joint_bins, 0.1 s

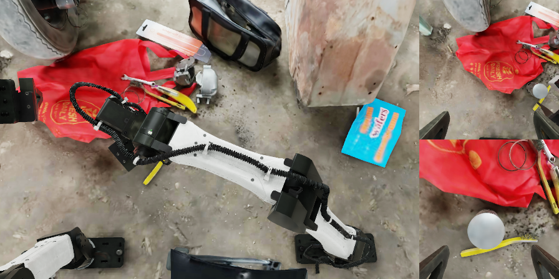R joints 65 134 127 -63 9 22, 255 162 111, 29 24 -93, 65 -76 1, 94. L joints 13 76 99 -84 5 11, 270 361 312, 49 3 -87, 3 -100 -1, 94. Camera 32 38 834, 29 -5 -96, -2 -100 4

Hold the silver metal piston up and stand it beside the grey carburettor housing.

128 128 128 128 128 128 255 128 128 128 128 128 128 255
